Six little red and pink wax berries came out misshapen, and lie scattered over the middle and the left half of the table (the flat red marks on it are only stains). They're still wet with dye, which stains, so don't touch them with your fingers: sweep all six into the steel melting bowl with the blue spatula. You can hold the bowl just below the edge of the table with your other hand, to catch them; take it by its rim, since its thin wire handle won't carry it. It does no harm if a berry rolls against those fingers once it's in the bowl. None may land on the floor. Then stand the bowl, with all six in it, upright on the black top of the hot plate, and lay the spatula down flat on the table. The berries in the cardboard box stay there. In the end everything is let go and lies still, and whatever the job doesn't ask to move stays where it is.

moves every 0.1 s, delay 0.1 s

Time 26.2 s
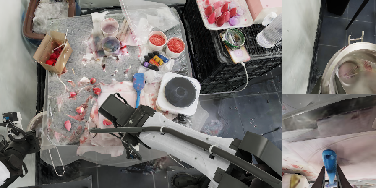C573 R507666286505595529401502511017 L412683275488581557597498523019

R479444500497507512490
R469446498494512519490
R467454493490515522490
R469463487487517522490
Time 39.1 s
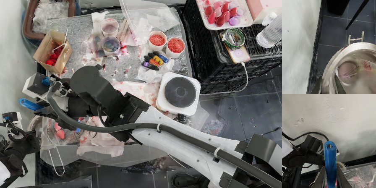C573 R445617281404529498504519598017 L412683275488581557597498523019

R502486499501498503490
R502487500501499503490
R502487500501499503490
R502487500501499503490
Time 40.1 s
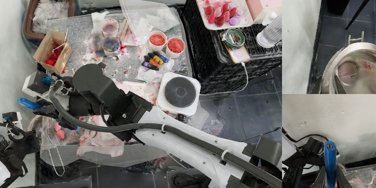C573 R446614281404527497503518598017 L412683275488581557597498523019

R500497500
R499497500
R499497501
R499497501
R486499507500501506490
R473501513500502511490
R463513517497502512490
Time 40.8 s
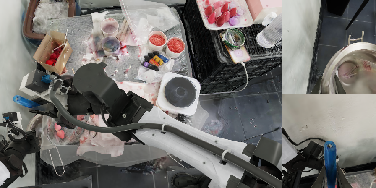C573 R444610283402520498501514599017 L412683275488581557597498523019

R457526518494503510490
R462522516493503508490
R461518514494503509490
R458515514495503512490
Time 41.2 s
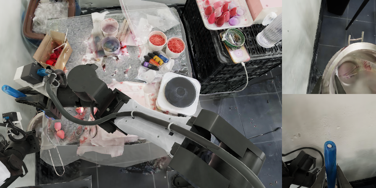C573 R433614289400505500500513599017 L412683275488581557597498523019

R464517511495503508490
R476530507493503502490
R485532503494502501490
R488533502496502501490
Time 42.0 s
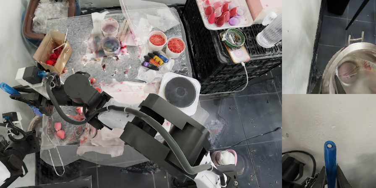C573 R424625293400493502501515599017 L412683275488581557597498523019

R503525499496500490490
R507520499497499488490
R510509498499499488490
R513509499499498487490
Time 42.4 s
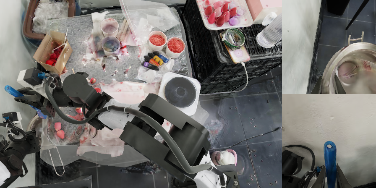C573 R425630293400502502502517598017 L412683275488581557597498523019

R516509500499498488490
R517509501499498488490
R517508502499498488490
R518508502500498488490
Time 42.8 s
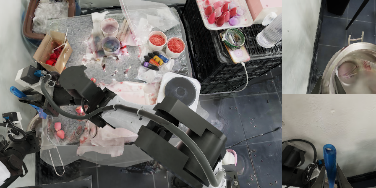C573 R428630293401515499502518598017 L412683275488581557597498523019

R517508502500498488490
R512508502500499492490
R507506502500499496490
R500498501
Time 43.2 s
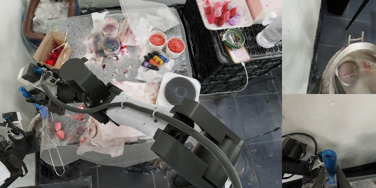C573 R432630293403524497501518598017 L412683275488581557597498523019

R496487500
R498469498
R501452495
R509449488501503502490
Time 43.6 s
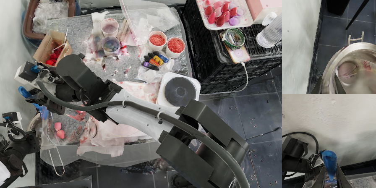C573 R434627291405530495502521598017 L412683275488581557597498523019

R516450483503505504490
R519465482502507503490
R523490476499508500490
R524506473497509498490
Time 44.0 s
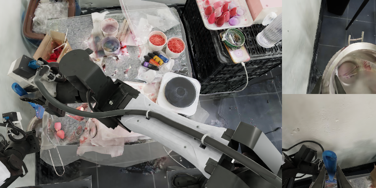C573 R441611287403524501505516599017 L412683275488581557597498523019

R527511473497510497490
R528506474498511499490
R529502474499512500490
R529503475499512500490
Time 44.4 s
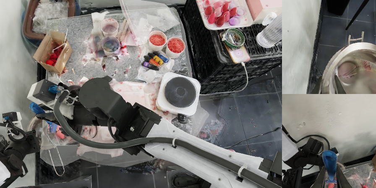C573 R451613276404526508512516598017 L412683275488581557597498523019

R530512485499511499490
R530521495498509499490
R525525500498507499490
R511526506498505498490
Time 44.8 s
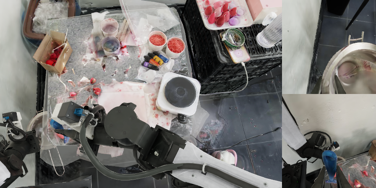C573 R460616270404525513518516597016 L412683275488581557597498523019

R501523514498505499490
R495522517498504499490
R495529514496503496490
R494527511496502495490
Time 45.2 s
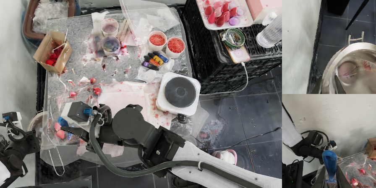C573 R461619273404523517520515597016 L412683275488581557597498523019

R493520507497502497490
R491515505498501498490
R490512505
R489511505498501498490
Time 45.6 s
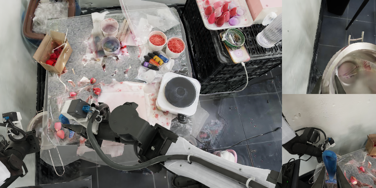C573 R460624275405525517521516596016 L412683275488581557597498523019

R487508506
R488503505
R490501504
R492501503
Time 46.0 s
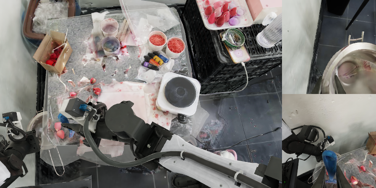C573 R459626276405527517522516596016 L412683275488581557597498523019

R492501503
R492501503
R492501503
R493501504
R493501504
R493502503
R492502503
R493501503
R493502503
R493501503
R493501503
R493501503
R493501503
R493501503
R494501503
R496501501
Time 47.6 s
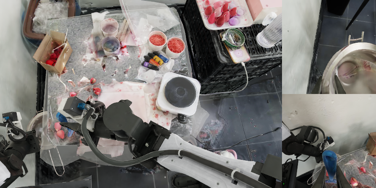C573 R458626277405527517522517596016 L412683275488581557597498523019

R498500500
hold
R498500499
R498500499
R498500499
R498500499
R498500499
R498501499
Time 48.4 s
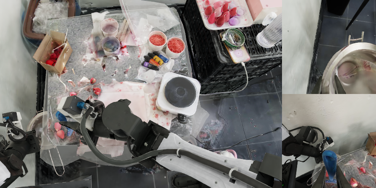C573 R458626277405527517522517596016 L412683275488581557597498523019

hold
hold
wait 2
R493500500500494499490
R486501501499489499490
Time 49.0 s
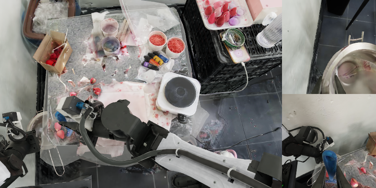C573 R456626277405527517522517596016 L412683275488581557597498523019

R482502501500488499490
R483503500500489499490
R484503501500492499490
R483502501501495499490
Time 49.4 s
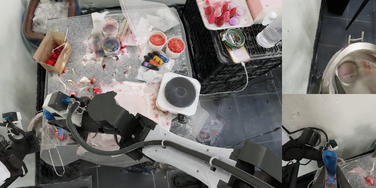C573 R450626278404527509514518597016 L412683275488581557597498523019

R483503501501497498490
R483504501
R481504500
R481505501
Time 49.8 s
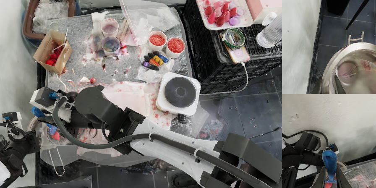C573 R442625279404527506511519598016 L412683275488581557597498523018

R481504502
R481503502
R480503502
R480503502
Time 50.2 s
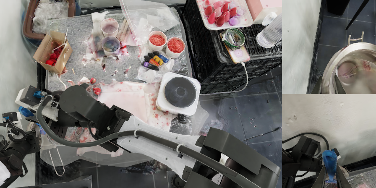C573 R436625279404527505510518598016 L412683275488581557597498523018

R488504502
R496505501
R505492500
R509479499
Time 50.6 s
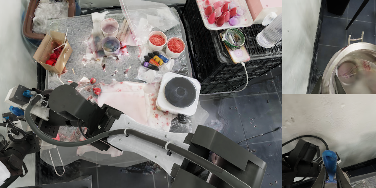C573 R432626280404529505511518598016 L412683275488581557597498523018

R517465500501499500490
R524446503503498505490
R524442504504498507490
R532459510503495505490
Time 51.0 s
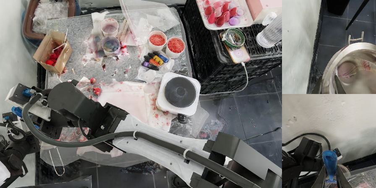C573 R436621279405532505511520597016 L412683275488581557597498523018

R539479512502493503490
R544491512502491502490
R548498507501489501490
R549501503501487500490
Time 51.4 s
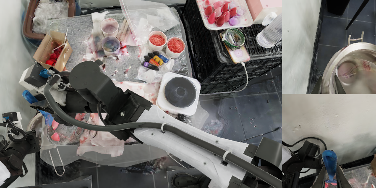C573 R446613285404528503509519598016 L412683275488581557597498523018

R548501502501487500490
R548500501502487501490
R548500500502486502490
R547500500502486503490
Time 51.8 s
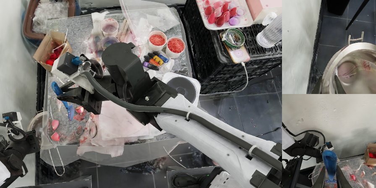C573 R462614291405530495501521598016 L412683275488581557597498523018

R542508501503488504490 L499499506
R537515501503490504490 L497498512500501500490
R530518498502491503490 L496498514
R516520500501493502490 L495499515
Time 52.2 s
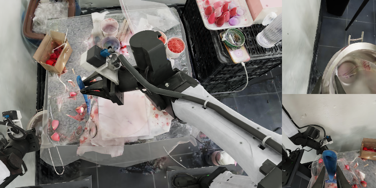C573 R472616295405528490496519598016 L412682277488581558598498522018

R505522501500494501490 L497501513
R500524503498496500490 L498502512
R500519503498497500490 L497501510
R499512501499497501490 L497502509499499499490
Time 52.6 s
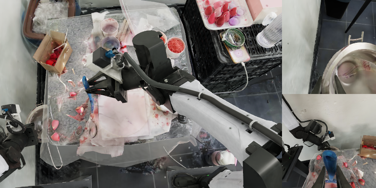C573 R472622297405528488493518598016 L411682281489580559598498521018

R497507499500497501490 L498502508
R496504498500497501490 L498502508
R495503499 L498501508
R493502498 L498501508
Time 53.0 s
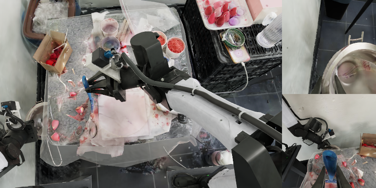C573 R471625298405528487493519598016 L410682284489580559598498521018

R492503497 L498501508
R495503497 L499502505
R498503498 L499502503
R500502499 L499503502
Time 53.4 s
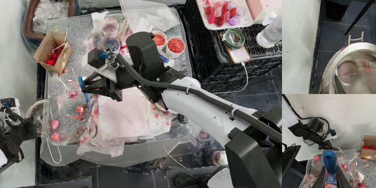C573 R469626298405527486491517598016 L410681286489580559598498521018

R501501498 L499503501
R501501498 L499503501
R501501498 L499502501
R501501498 L499502501
R501501498 L499502501
R501501498 L499502501
R501501498 L499502501
R501501498 L500502501
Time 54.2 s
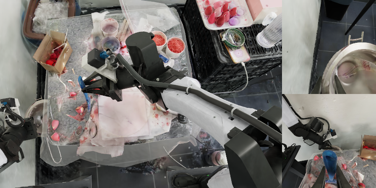C573 R469626298405527486491518598016 L409682286489580558598498521018

R501501498
R501501498
hold
hold
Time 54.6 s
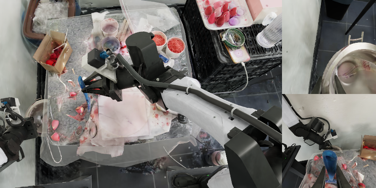C573 R469626298405527486491518598016 L409682286489581558598498522018

hold
hold
hold
hold
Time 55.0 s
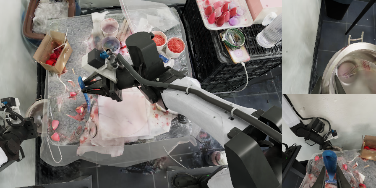C573 R469625298405527485490518598016 L409682286489581558598498522018

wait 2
R493505499
R486509497
R478508496
R475505496
R473500500
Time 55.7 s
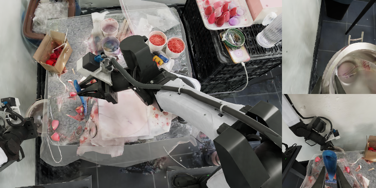C573 R464629295405527482488520597016 L409682286489581558598498522018

R472495503501503500490
R471494504501504500490
R471495503501504500490
R471495504502504500490
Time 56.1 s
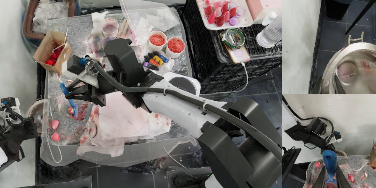C573 R457629294406527482487520597016 L409682286489581558598498522018

R471495504502504501490
R472494504502504501490
R473494504501504500490
R474494504502504500490
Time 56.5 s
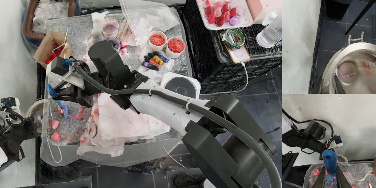C573 R448629294405527482488520597016 L409682286489581558598498522018

R474494504502503501490
R475496504502503500490
R475496503501503500490
R475495503501504500490
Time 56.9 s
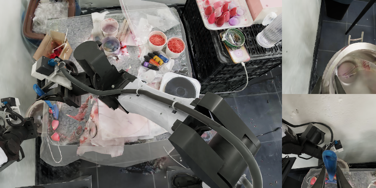C573 R441629293405527482487520597016 L409682286489581558598498522018

R474495502501504500490
R475496503501504500490
R475496503502503500490
R482496504502503500490
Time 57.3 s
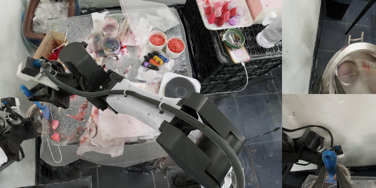C573 R433628293406528482488520597016 L409682286489581558598498522018

R489496504502503501490
R498483505501503501490
R503471505501503501490
R510457503502503502490
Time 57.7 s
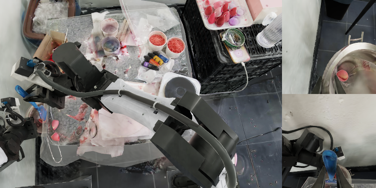C573 R431629292406530482488522597016 L409682286489581558598498522018

R516443500504503504490
R517438499506503506490
R524450493506503506490
R532470486504503504490
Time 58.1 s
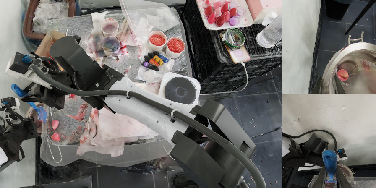C573 R435617290406529482488521597016 L409682286489581558598498522018

R536487482503502502490
R536492481503502502490
R537491480503502503490
R537490480504502504490
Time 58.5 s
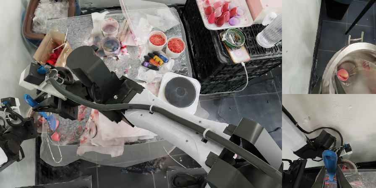C573 R445618282406530482489522597016 L409682286489581558598498522018

R534499493504502504490 L500500494
R530508505503502503490 L501500489
R524512511502502502490 L502500487499500499490
R511511511503501502490 L504500483
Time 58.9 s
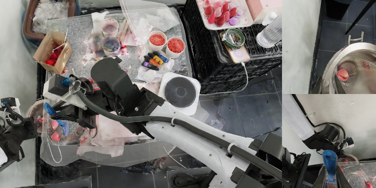C573 R456622280406529484490522597016 L410682285489582557598498522018

R500508511504500502490 L504498482
R496511512503500501490 L504497483
R495512513 L504497485
R493503512503501502490 L505498486
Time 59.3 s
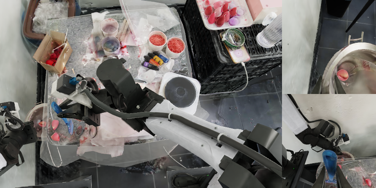C573 R455627282406529483490523597016 L410682281489582556597497523018

R492496511504501503490 L504498487501500500490
R491493510504501503490 L505498487
R490493508504501503490 L504498487
R490494507504501503490 L504498488
